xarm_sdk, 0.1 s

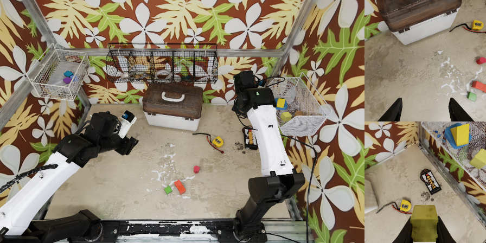R 388 -335 338, 49 -40 -77, -59 -81 4, 29. L 289 150 287, 61 -30 -74, -52 -85 -9, 57. Camera -108 -60 898, 62 0 -78, 0 -100 0
right.set_servo_cartesian([388.5, -335.2, 337.7, 176.9, -39.2, -34.3])
right.set_gripper_position(252)
left.set_servo_cartesian([288.5, 150.1, 286.6, -173.1, -42.0, -36.4])
left.set_gripper_position(504)

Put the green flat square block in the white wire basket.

right.set_servo_cartesian([397.7, -351.5, 352.0, 177.9, -41.1, -35.8])
right.set_gripper_position(0)
left.set_servo_cartesian([270.4, 136.5, 254.4, -173.9, -36.9, -38.1])
left.set_gripper_position(511)
